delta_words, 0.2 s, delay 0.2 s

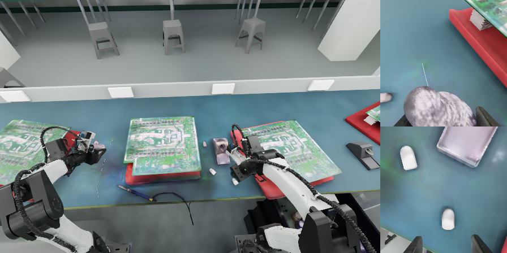R 209 734 344, -18 95 25, 85 3 52, 45. L -445 730 465, 34 55 77, 92 -3 -38, 56. Camera 830, 0 77 64, 100 0 0

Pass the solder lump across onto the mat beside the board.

R right 22 down 33 near 30 tipnear 7 ccw 1 tipright 5 open 1 L left 73 down 45 away 14 tipaway 2 ccw 11 tipleft 1 close 40
